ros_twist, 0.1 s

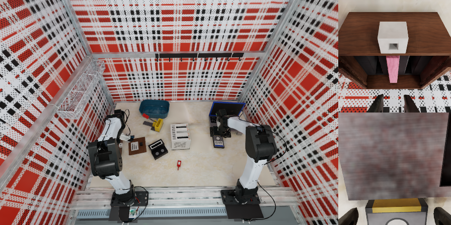R 383 -271 23, 18 -2 -98, -9 -100 0, 90. L 289 443 122, -5 50 -86, -99 -12 -1, 24. Camera -138 87 896, 65 -1 -76, -1 -100 0

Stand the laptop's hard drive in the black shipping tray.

right_twist: {linear: {x: -0.004, y: -0.001, z: -0.001}, angular: {x: 0.00, y: 0.00, z: 0.00}}
right_gripper: {position: 0.091}
left_twist: {linear: {x: 0.000, y: 0.000, z: 0.000}, angular: {x: 0.00, y: 0.00, z: 0.00}}
left_gripper: {position: 0.023}
